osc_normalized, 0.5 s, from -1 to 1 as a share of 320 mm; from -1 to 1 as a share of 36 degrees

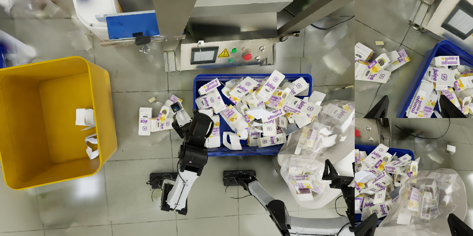R 218 -459 415, 75 -18 -64, -6 -98 20, 95. L 406 137 310, 44 4 -89, 48 -86 20, 69. Camera 476 221 1063, -11 -6 -99, 0 -100 6

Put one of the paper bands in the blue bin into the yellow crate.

[0.000, 0.000, 0.000, 0.000, 0.000, 0.000, -1.00, -0.030, -0.174, -0.045, -0.092, 0.079, -0.130, -0.48]
